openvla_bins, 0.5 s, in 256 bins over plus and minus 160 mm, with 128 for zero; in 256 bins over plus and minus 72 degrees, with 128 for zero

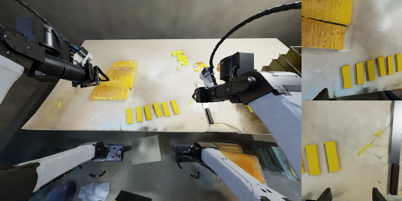R 244 -21 425, -1 5 100, 100 -7 2, 52. L -225 -88 386, 35 5 94, 92 -21 -33, 60. Camera 571, -1 -46 -89

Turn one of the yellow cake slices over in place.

90 179 205 125 123 119 138 225 133 178 113 182 104 163
